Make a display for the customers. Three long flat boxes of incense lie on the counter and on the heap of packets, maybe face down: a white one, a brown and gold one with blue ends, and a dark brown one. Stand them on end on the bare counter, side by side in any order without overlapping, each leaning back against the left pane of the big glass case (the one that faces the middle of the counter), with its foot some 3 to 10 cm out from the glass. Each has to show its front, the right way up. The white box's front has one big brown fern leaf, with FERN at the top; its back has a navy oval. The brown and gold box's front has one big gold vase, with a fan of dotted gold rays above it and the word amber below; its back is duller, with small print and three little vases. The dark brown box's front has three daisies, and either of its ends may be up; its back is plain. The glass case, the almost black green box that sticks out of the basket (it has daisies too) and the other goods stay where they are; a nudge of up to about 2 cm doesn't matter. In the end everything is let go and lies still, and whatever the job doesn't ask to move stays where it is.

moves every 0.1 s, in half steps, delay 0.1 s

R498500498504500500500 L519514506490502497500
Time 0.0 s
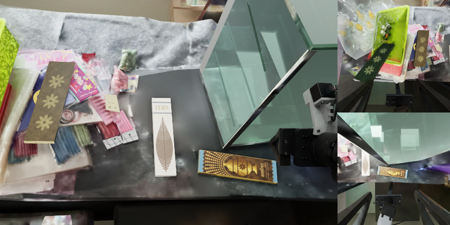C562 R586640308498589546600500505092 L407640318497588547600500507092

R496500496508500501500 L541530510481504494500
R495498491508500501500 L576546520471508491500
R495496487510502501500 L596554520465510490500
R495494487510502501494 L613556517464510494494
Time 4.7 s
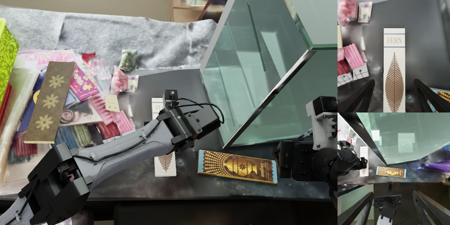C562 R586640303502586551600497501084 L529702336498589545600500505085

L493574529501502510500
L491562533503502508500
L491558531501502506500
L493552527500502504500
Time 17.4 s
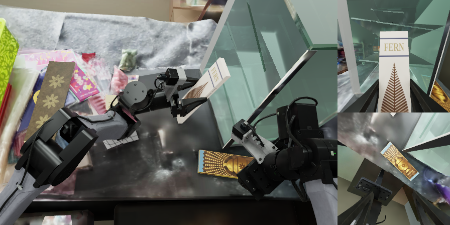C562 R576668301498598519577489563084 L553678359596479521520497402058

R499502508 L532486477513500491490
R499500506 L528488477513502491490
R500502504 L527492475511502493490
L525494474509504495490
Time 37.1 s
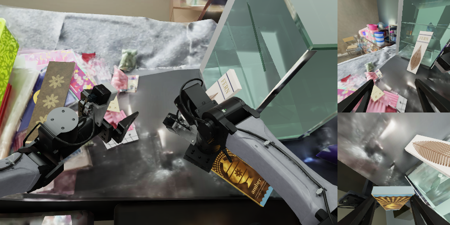C562 R551682318519596518553474581067 L499671342567517572573498432089

R477420550548562523490 L505530472490494503500
R478426556546562521490 L507530473490494503500
R480426558548562521490 L510534479488492503500
R482424560550562521490 L514536483488492503500
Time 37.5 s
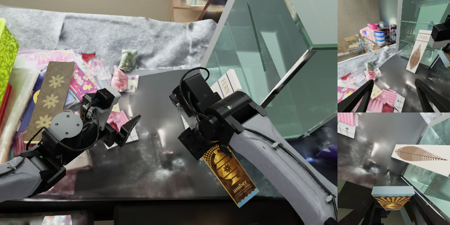C562 R548673325517594531576468557067 L500672340566518573575498434089

R484424563550562523490 L516540484487492505500
R485420567554562524490 L520542484487492505500
R487418571556562524490 L524542486487492505500
R489416571558562524490 L527540487487492505500
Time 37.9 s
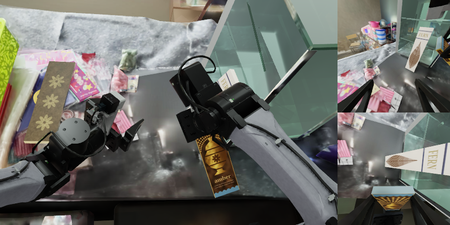C562 R547665332519588543591468527067 L502673337563521575577498436089

R491416571560560524490 L533540491489490505500
R493416572562560524490 L537542492489490507500
R493418572562560524490 L545546494489490507500
R495416572564560525490 L549546495489490507500
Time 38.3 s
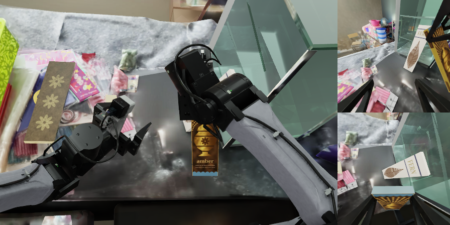C562 R546657340525580554596474494067 L507674336561523576578499438089

R497420570564560523490 L563550496489488507500
R499422564566560519490 L573554497489488509500
R503432553561556512490 L589560499491488509500
R506442541558552508490 L597566500491490511500
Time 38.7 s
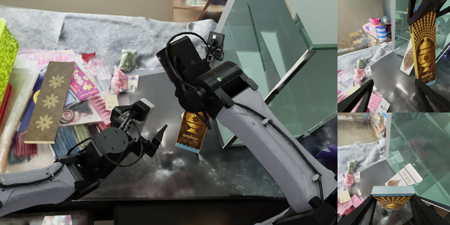C562 R546651349536569563592485464067 L518676336558525578580500440089

R505452529548542503490 L587570499493490509500
R502456520542534502490 L573572497493490509500
R501458512532522499490 L541562496493492507500
R501460506526514499490 L518552498493494507500
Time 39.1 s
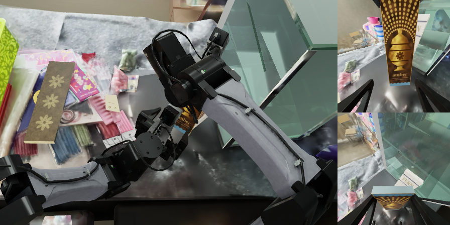C562 R546649354546560566584495446067 L533681336556526579581502442089

R502462502520510498490 L504544496493494505500
R500464500516506498490 L505540494494496503500
R498470498512502499490 L505528492496500502500
R497476494508498501490 L505518488498502500500
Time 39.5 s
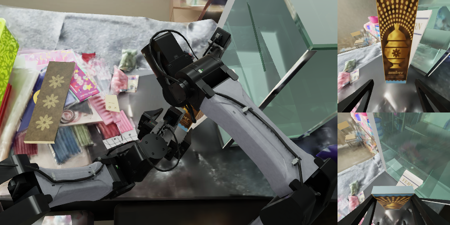C562 R547648354548557566582498443067 L533681337554527580582503443089

R497476494508498501490 L505518488
R497476494508500501490 L505520488
R497476494508500501490 L505520488
R497476494508500501490 L505520488
R496476496508500501490 L505520488
R497476494508500501490 L505520488
R496476496508500501490 L505518488
R497476494508500501490 L505518490
R497476494508500501490 L503520492
R496476496508500501490 L501520494
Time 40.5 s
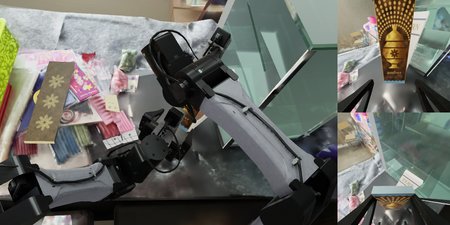C562 R547649354548558566582498443067 L534681336555526579582502443089

R496476496508500501490 L500520496
R496476496508500501490 L500522496
R496476496508500501490 L500522496
R498486500506500501490 L515524512500502502500
R499496506502500500490 L529528527502504502500
R501496506 L536544538500504504500
R502496504 L536550540497506506500
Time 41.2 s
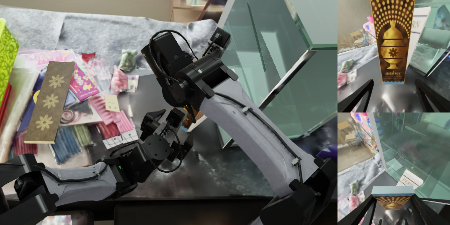C562 R547649354548558566582498443067 L536683337555527579582503443089

R498496504 L528546541497504508500
R498496504 L522542544497502508500
R500496504 L518534536497502506500
R500496504 L513532527497502508500
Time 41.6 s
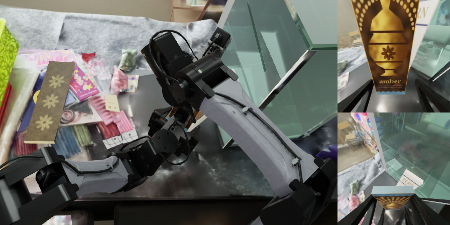C562 R547649354548558566582498443067 L541688343555527579582502442089

R500496504 L506530519495504508500
R498496504 L503528514495504508500
R500496504 L499528512495502508500
R500496504 L499528510497502508500
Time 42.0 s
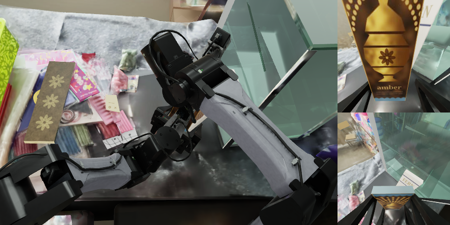C562 R547649354548558566582498443067 L542688344556527579581502442089

R500496504 L497514510499500506500
R498496504 L493498509500498502500
R498496502 L493500509
R500496502 L495500508
R500496504 L495500508
R500496504 L495500508
R500496504 L495500508
R500496504 L495500508
R500496502 L495500508
R498496502 L495500508
R500496504 L497500506
R500496504 L500498504
R500496504 L502496502
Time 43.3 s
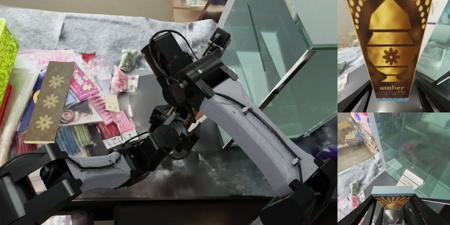C562 R547649354548558566582498443067 L541689345555528579582503443089

R498496502 L504496500
R500496502 L504496500
R500496504 L504494500
R500496504 L504494500
R500496504 L504494500
R500496502 L504494500
R500496502 L504494500
R498496504 L504494500502502498460
R500496504 L502496500502500498460
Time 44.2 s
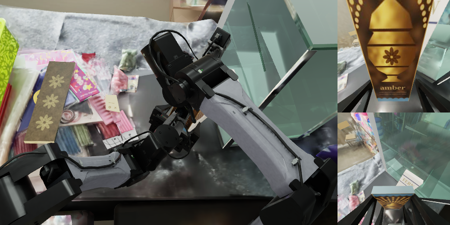C562 R547649354548558566582497443067 L541689345554528579582503443080

R500496504 L502496500502500498477
R498496504 L502496500502500498481
R498496504 L504496498502502498481
R498496504 L504496498502502498481
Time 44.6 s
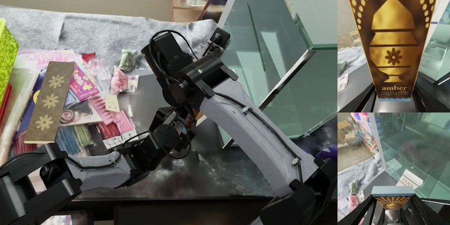C562 R547649354548558566582497443067 L541689345554528579582503443068

R500496504 L504496498
R498496504 L502496500
R498496504502500500525 L502496500
R498496504502500500525 L502496500
R500496504502500500519 L502496498
R500496504 L502496500
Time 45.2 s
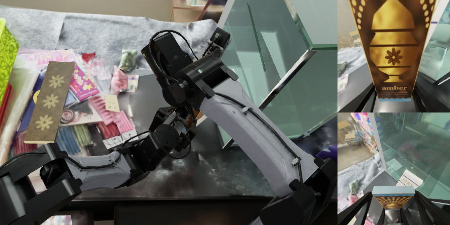C562 R547649354548558566582497443091 L541689345554528579582504443068

R498496504 L502496500
R498496504 L502496500
R489486493502502498500 L502496500
R482478482502504496500 L502496500
R474456457504502502500 L500492498500502500490
R473442433501500508500 L496490496500506502490
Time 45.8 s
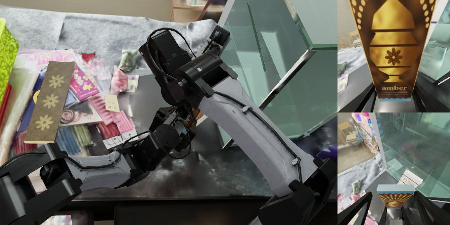C562 R545646353547558567582499443091 L541689345555528579582504442068

R498448405488486503500 L483494508496516502490
R522458386474474495500 L470500523492526503490
R549476370464462496500 L464518543488536503490
R562484366460454498500 L469532551483542504490
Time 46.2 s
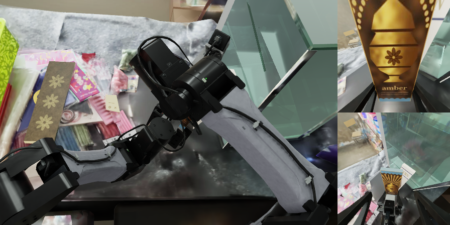C562 R542637338537563568588499453091 L537690351561531573577502436068

R559502377462448500500 L483522545486550501490
R545514394466442503500 L502512538488556499490
R542538402464438500500 L520512538492562495490
R544552406464436500500 L526524541494566495490
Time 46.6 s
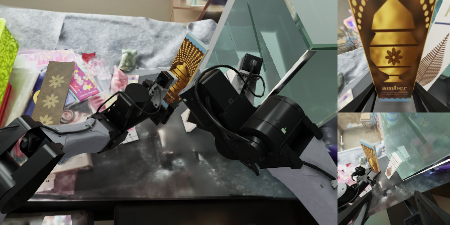C562 R552636322521573565596497473091 L532688363573530562565499424068

R547560416466440501500 L532542537496570496490
R540560428472442503500 L537554532498572496490
R525554448478452504500 L551566513500570496490
R511546467483460504500 L563574494498568498490
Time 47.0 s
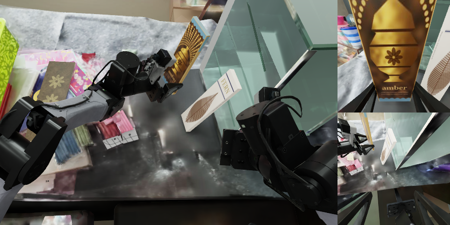C562 R564644307508583555600493496091 L535687376589522540541499409068

R495528485489470505500 L570574483494548501490
R488514497494478503500 L570568483489526507490
R485504505500486504500 L560566482487514513490
R489500507502494504500 L556564480488508515490
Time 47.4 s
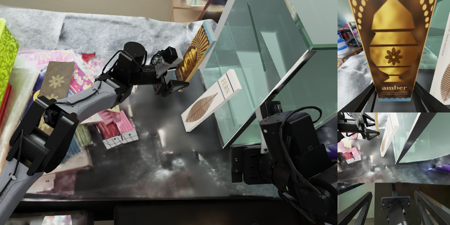C562 R567648303502587549599493508091 L544692381595519523523502403068

R491498507504498504500 L551576475486508517490
R491498507504498504500 L543594476484504520490
R491498507503498506500 L530606479484502522490
R491498507504498504500 L520612482483500524490
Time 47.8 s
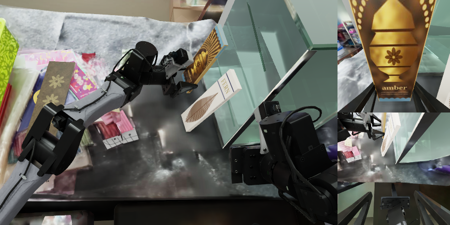C562 R567648303502587549599493509091 L550694380596521520519504402068

R491498507504498504500 L514594483484500520490
R491498507504498504500 L512572483486500517490
R491498507504498504500 L512556483489500513490
R491498507504498504500 L510554481489500511490
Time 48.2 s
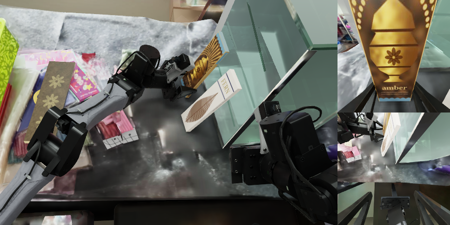C562 R567648303502587549599493509091 L551700380595526520520502402068

R491498507504498504500 L512530481489502507490
R491498507504498504500 L512508479492502503490
R493500507 L512510479492502503490
R496502504 L512510479492502503490
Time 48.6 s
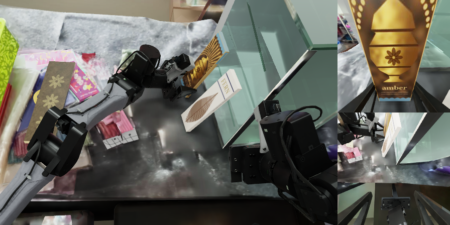C562 R566648304501587550599494509091 L551700380594527520520503402068

R498502502 L512512479492502503490
L512512479492502503490
L512512479492502503490
L512512479492502503490
L512512479492502503490
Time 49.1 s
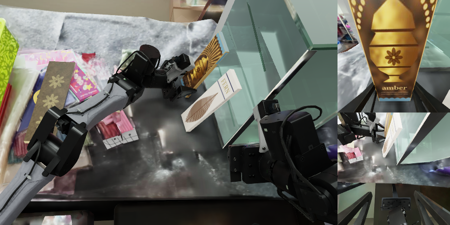C562 R566648304500586550599495509091 L551701380594527519520502402068

L514506481494502501490
L514502483494502501490
L512502485494502501490
L512502485494502501490
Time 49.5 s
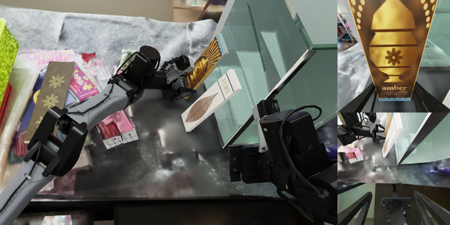C562 R566648304500586550599495510091 L551701380594527519520502402068

L512502485494502501490
L512502485494502501490
L512502485494502501490
L512502485494502501490
L509502487494502501490
L509502487494502501490
L507502487
L507502489
L507504489
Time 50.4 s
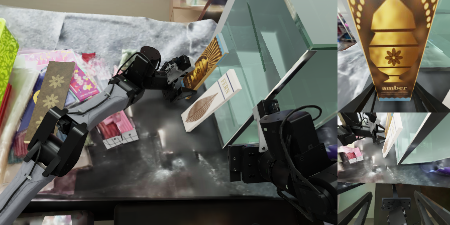C562 R566648304500586550599495509091 L551701379594527519520501402068

L505504490
L505504490
L505504490
L505504492
L503504492
L503504492
L503504492
L503504492
L503504492
L503504492
L503504492
L503504492
L503504492500502502526
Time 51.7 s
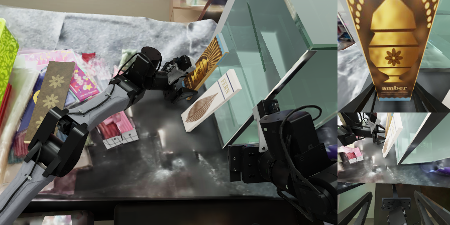C562 R566648304500586550599495509091 L552701379594527519520500402067

L503504492500502502526
L500502496500502502519
L489490513
L477484530506496497500
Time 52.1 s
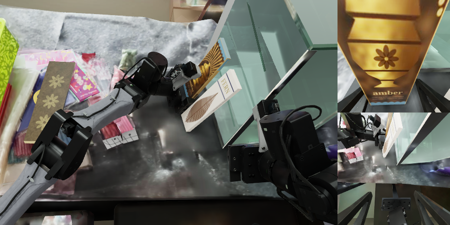C562 R566648304500586550599495509091 L556704374594530515517497401091

L474482534508496497500
L474480536508494497500
L474478536509494495500
R500500504 L468450539511494489500
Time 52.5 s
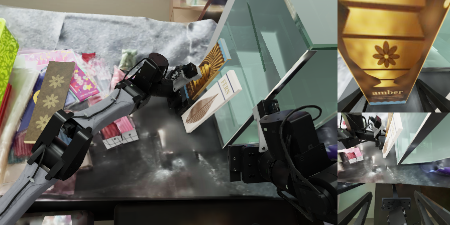C562 R566648304500586550599495509091 L556705373594531514516496401092

R501498506502500500500 L462424542514494485500
R499498506 L458422542518496486500
R500498504 L460420538524498484500
L452426539524498484500
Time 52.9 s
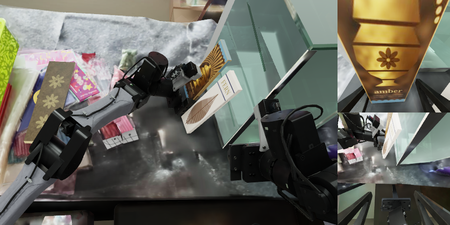C562 R566648305500586551599495509091 L555701372594531513516495401092

L441436542522496486500
L429436543521496488500
L421430544523496488500
L419424524521498488500
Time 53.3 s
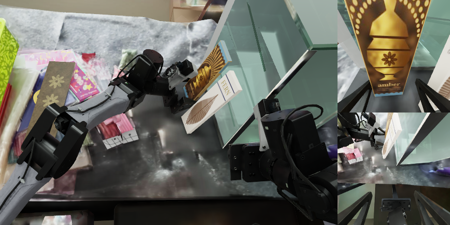C562 R566648305500586551599495509091 L551699371594531513515494401092

L423422502519502488500
L443436464513500491494
L466448438511498493494
L483462426515490495495
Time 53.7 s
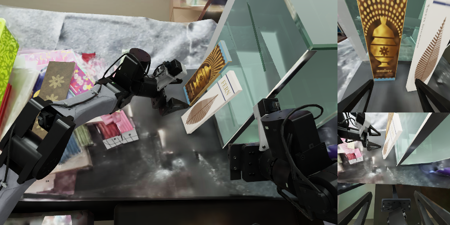C562 R566648305500586551599495509091 L541695364594533511515490402088

L504466424522484496500
L518468446529476495500
L521466476535470491500
L506460525533470487500
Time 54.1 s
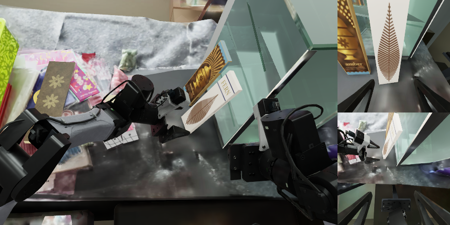C562 R566648305500586551599495510091 L545696340592537512515493401085

L491458553527474487500
L485456565522478486500
L479458564519480488500
L480474558515486489500
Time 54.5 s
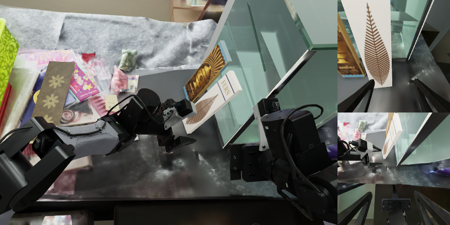C562 R566648305500586551599495510091 L547696339592536517519498402085

L480490554513490493500
L483490553513492493500
L483488553513492493500
L483488553513490493500
L483488553513490493500
L483488553513490493500
L483488553513490493500
L483488553513490493500
L485488549513492493500
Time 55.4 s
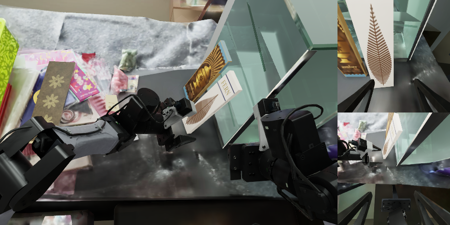C562 R566648305500586551599495510091 L545695341591536519521498402085

L490492537513494493500
L498498522508498497500
L503506508
L503510506
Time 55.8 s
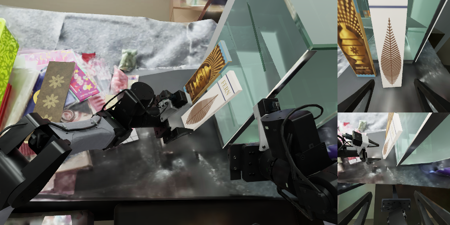C562 R566648305500586551599495510091 L544693345592533523523501403085

L503510506
L503510506
L503510506
L503512506
L502514504
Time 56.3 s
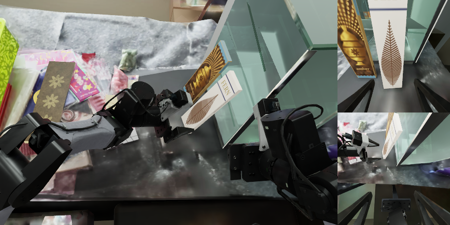C562 R566648305500586551599495510091 L544693346592532523523502403085

L500510502
L500504502
L500504502
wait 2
L500504502
L500504502
L500504502
hold
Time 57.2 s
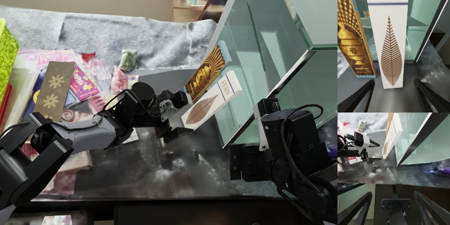C562 R566648305500586551599495510091 L544694346592532523523502403085

hold
hold
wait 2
R500500502 L511522507496496504500
R501500506502500500500 L523544514489492507500
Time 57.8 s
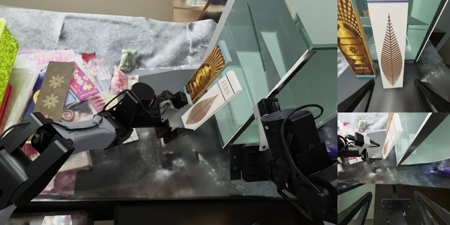C562 R566648305500586551599495509091 L545694346592532523523502403085

R501498506 L533548515487492509500
R500498504 L535548510485492509500
R498498504 L532538501485494509500
R496498502 L535532491485498507500
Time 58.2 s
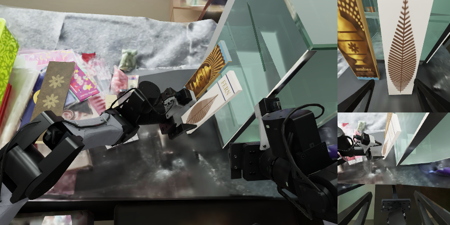C562 R567648305500586551599495509091 L548698352591533527527503404085

R496498502 L529534487485498509500
L522536484485500509500
L514536481485500509500
L508534479485500509500
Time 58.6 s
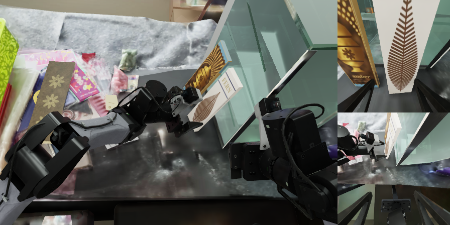C562 R567648305500586551599495509091 L552698353591532527528503404085

L506534479485500509500
L506532479485500509500
L506512477489502505500
L507492475494504501500
